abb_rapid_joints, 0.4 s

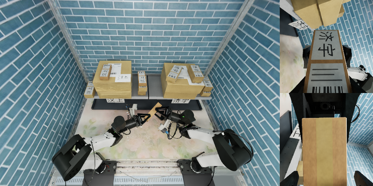R joints 24 82 27 67 -49 -99, 272 -44 253, 28 95 13, -31 -4 95, 86. L joints -39 76 23 59 29 -75, 238 6 243, 37 -93 8, -30 -3 95, 56. Camera -103 70 881, 64 -2 -77, -1 -100 2
T_ROB_R: MoveAbsJ [24.2,81.7,26.5,66.8,-49.0,-98.7], vmax, fine, tool0;
T_ROB_R: g_MoveTo 86.1;
T_ROB_L: MoveAbsJ [-38.7,76.0,22.9,58.6,29.2,-75.1], vmax, fine, tool0;
T_ROB_L: g_MoveTo 55.6;

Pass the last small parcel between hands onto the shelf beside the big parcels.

T_ROB_R: MoveAbsJ [20.0,78.8,23.2,67.0,-54.2,-94.5], vmax, fine, tool0;
T_ROB_R: g_MoveTo 87.7;
T_ROB_L: MoveAbsJ [-38.3,75.0,22.5,57.6,29.4,-74.9], vmax, fine, tool0;
T_ROB_L: g_MoveTo 15.2;
